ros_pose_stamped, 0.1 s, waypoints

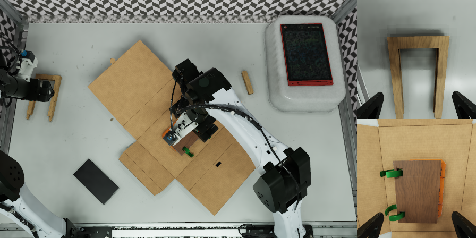R 326 -34 85, -18 17 -97, 70 71 -1, 91. L 455 458 48, 23 -3 -97, -11 -99 1, 89. Camera 155 7 851, 25 -1 -97, -1 -100 1
right_pose: {position: {x: 0.3263, y: -0.0340, z: 0.0852}, orientation: {x: -0.378, y: -0.918, z: -0.043, w: 0.114}}
right_gripper: {position: 0.0910}
left_pose: {position: {x: 0.4551, y: 0.4575, z: 0.0475}, orientation: {x: 0.992, y: -0.053, z: 0.116, w: 0.009}}
left_gripper: {position: 0.0891}

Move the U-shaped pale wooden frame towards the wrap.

right_pose: {position: {x: 0.3268, y: -0.0344, z: 0.0855}, orientation: {x: -0.380, y: -0.917, z: -0.045, w: 0.112}}
right_gripper: {position: 0.0916}
left_pose: {position: {x: 0.4591, y: 0.4555, z: 0.0355}, orientation: {x: 0.991, y: -0.054, z: 0.121, w: 0.010}}
left_gripper: {position: 0.0895}
